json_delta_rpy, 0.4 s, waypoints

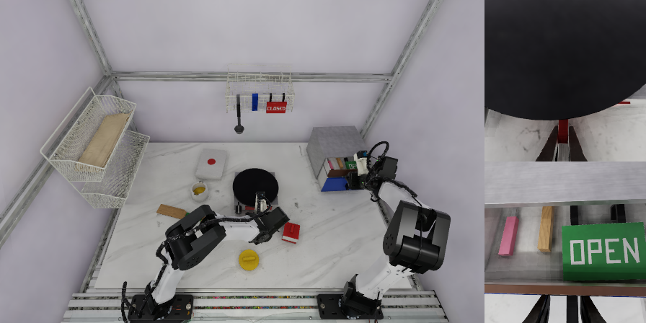R 445 -409 119, 71 9 -70, 8 -100 -4, 31. L 323 -26 24, 72 1 -70, 1 -100 0, 8. Camera -126 54 890, 65 -1 -76, 0 -100 1

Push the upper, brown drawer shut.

{"right": {"position": {"x": 48.8, "y": -6.8, "z": 20.3}, "rotation": {"roll": -2.0, "pitch": -4.6, "yaw": -1.7}, "grip": 0.35}, "left": {"position": {"x": 2.9, "y": -1.0, "z": 1.0}, "rotation": {"roll": -0.3, "pitch": -0.1, "yaw": -0.3}, "grip": 0.01}}
